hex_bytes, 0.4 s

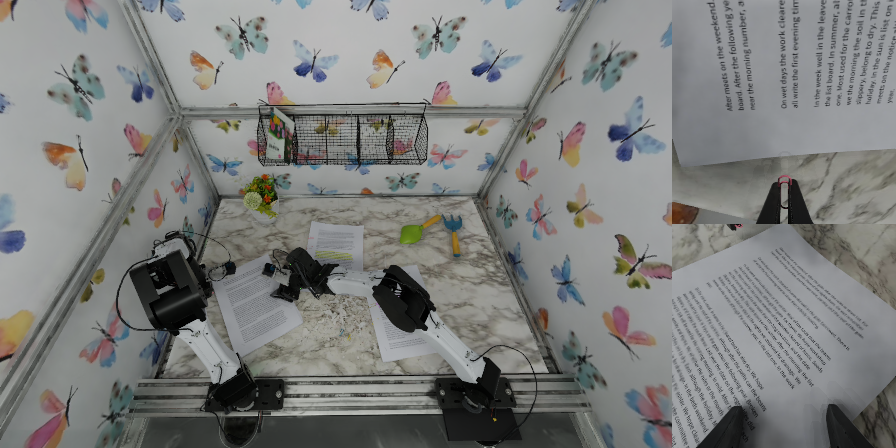R -201 874 435, -78 61 12, 12 -3 99, 60. L -420 859 403, 3 100 -6, 47 -7 -88, 7. Camera 890, 0 78 63, 100 0 0

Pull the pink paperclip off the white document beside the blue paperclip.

8008008008008008005F37FC7FD7F58047F9801F88
